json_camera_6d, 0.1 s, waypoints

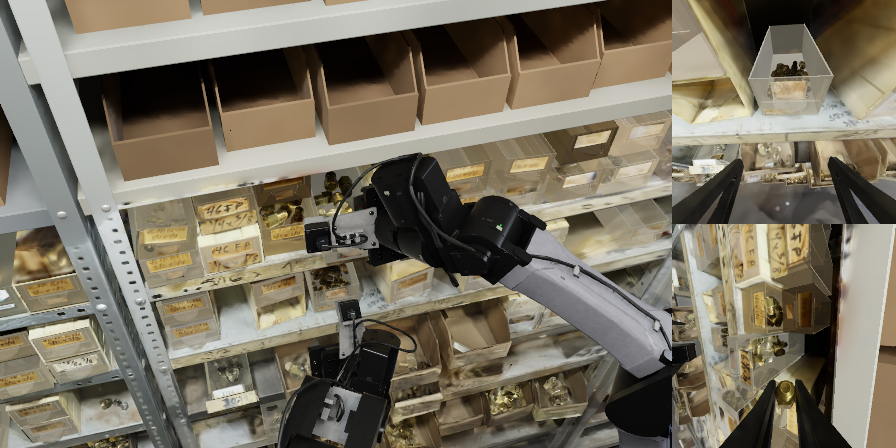R 28 -20 886, -47 -22 86, -9 -95 -29, 21. L 12 200 1123, -22 -33 92, 97 -15 17, 91. Camera 979, 0 -67 -74
{"right": {"position": [0.028, -0.020, 0.886], "rotation": [-0.877, 0.217, -0.428, -0.093, -0.952, -0.292], "gripper": 0.021}, "left": {"position": [0.012, 0.200, 1.123], "rotation": [-0.082, -0.930, -0.359, 0.973, -0.154, 0.175], "gripper": 0.091}}

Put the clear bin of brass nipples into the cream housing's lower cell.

{"right": {"position": [0.030, -0.008, 0.899], "rotation": [-0.886, 0.240, -0.396, -0.142, -0.955, -0.262], "gripper": 0.000}, "left": {"position": [0.017, 0.183, 1.123], "rotation": [-0.100, -0.907, -0.409, 0.974, -0.173, 0.145], "gripper": 0.092}}
